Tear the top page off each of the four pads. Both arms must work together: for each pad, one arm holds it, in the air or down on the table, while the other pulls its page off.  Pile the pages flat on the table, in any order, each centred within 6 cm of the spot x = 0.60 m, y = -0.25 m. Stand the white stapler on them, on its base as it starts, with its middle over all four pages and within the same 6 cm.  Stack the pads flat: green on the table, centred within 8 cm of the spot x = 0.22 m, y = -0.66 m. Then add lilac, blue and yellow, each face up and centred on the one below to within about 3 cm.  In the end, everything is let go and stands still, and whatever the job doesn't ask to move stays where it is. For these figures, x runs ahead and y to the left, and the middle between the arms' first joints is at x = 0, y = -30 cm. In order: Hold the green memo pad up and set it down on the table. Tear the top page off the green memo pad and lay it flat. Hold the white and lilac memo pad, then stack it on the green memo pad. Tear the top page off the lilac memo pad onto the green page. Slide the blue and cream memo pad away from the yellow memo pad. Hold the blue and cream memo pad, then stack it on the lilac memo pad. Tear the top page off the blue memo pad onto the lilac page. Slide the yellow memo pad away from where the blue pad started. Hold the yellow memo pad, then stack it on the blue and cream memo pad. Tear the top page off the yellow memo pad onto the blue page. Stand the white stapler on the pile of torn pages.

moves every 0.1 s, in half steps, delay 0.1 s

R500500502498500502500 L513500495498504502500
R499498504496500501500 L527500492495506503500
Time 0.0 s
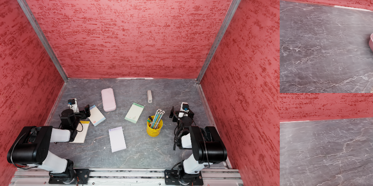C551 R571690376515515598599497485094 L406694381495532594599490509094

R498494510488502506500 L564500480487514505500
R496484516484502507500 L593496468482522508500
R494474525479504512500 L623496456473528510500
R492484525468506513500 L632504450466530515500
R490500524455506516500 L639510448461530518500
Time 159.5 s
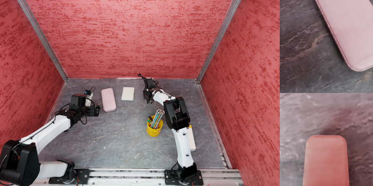C551 R521708421498580560600498506027 L428687375510572569599500486092

R380418503508482502490
R357460498506478501490
R351502499500476500490
R367532498497480497490
R383536502497482495490
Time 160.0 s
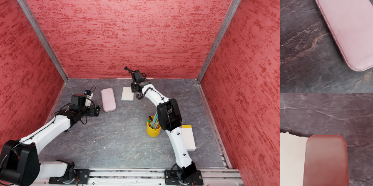C551 R495696424487574566598500520027 L428687375510572569599500486092

R418540500495488497490
R447542500495492497490
R475546494493496496490
R487548493493498496490
R495538493493500496490
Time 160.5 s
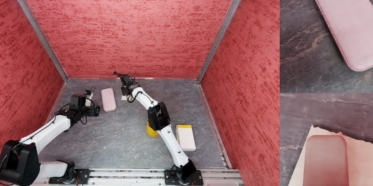C551 R480708425483576562596499528027 L428687375510572569599500486092

R495526495
R497516497
R496508499
R496504499
R496506499
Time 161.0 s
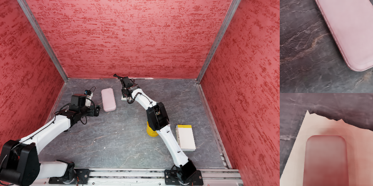C551 R480712425484577561596498528027 L428687375510572569599500486092

R496506499
R497506497
R497506497
R497506497
R497506497
R497506497
R497506497
R498506498
R500504500
hold
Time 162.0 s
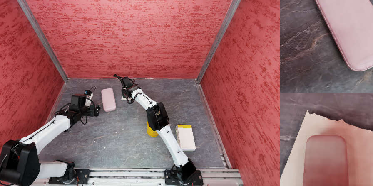C551 R480712425484577561596498528027 L428687375510572569599500486092

hold
hold
R498500500500500502540
R498500500500500502540
R498500500500500500536
R500502498498500500506
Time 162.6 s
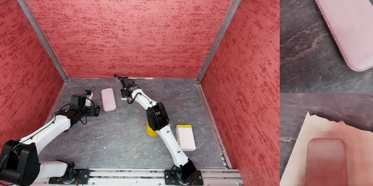C551 R480712425483577562596498528067 L428687375510572569599500486092

R501502496
R501502496
R501502496
R501502496
R501502496
R501502496
R501492496
R503482497500500500500
R502456492504500501500
